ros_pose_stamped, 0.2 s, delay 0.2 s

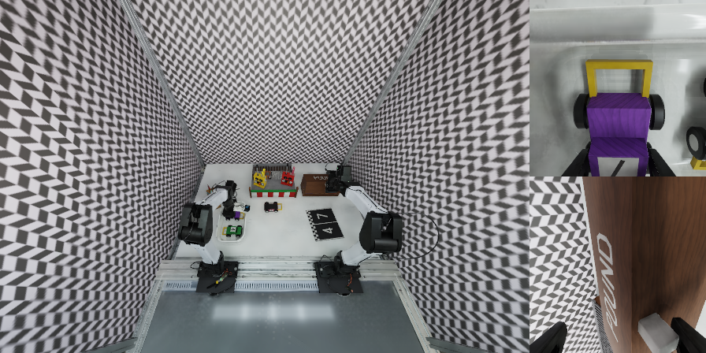R 450 -320 167, 71 1 -70, -70 1 -71, 81. L 290 270 45, 0 1 -100, -100 3 0, 45. Camera -112 59 896, 63 1 -77, 0 -100 -1
right_pose: {position: {x: 0.4500, y: -0.3200, z: 0.1667}, orientation: {x: -0.649, y: 0.655, z: -0.269, w: 0.277}}
right_gripper: {position: 0.0813}
left_pose: {position: {x: 0.2895, y: 0.2699, z: 0.0452}, orientation: {x: -0.697, y: 0.717, z: 0.003, w: 0.004}}
left_gripper: {position: 0.0451}

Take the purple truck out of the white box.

right_pose: {position: {x: 0.4991, y: -0.3180, z: 0.2331}, orientation: {x: -0.644, y: 0.648, z: -0.286, w: 0.288}}
right_gripper: {position: 0.0799}
left_pose: {position: {x: 0.2898, y: 0.2689, z: 0.0458}, orientation: {x: -0.697, y: 0.717, z: -0.001, w: 0.000}}
left_gripper: {position: 0.0000}
